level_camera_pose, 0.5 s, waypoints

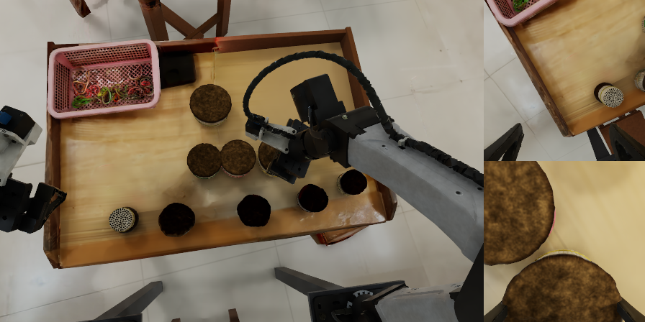R 137 602 185, -28 95 11, 40 1 92, 79. L -277 469 82, 10 95 29, 94 0 -33, 88. Camera 636, 9 96 27, 100 -10 0
R534651296472595511540501592079 L431617270510595529594500467088

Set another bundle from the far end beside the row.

R533649296469594512538501593059 L431616270511594531594500467089
